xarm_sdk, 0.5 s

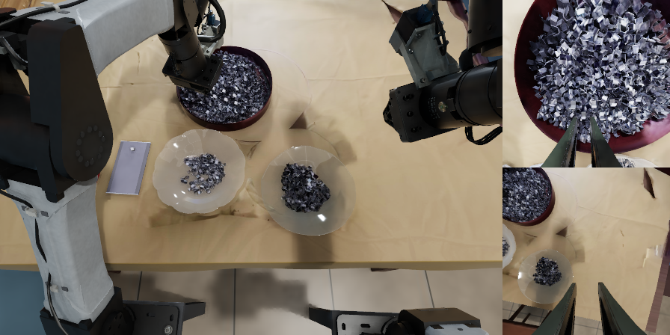R 309 -198 193, 47 8 -88, 32 -94 8, 32. L 460 132 45, 15 -6 -99, -32 -95 0, 18. Camera 59 1 549, 40 3 -92, 4 -100 -2
right.set_servo_cartesian([308.9, -198.2, 192.6, 174.7, -27.8, 21.1])
right.set_gripper_position(291)
left.set_servo_cartesian([460.2, 131.9, 45.0, 179.8, -9.4, -18.5])
left.set_gripper_position(168)

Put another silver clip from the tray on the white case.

right.set_servo_cartesian([308.8, -198.0, 192.4, 174.6, -27.8, 21.0])
left.set_servo_cartesian([461.8, 131.4, 39.9, 179.9, -9.6, -18.5])
left.set_gripper_position(175)
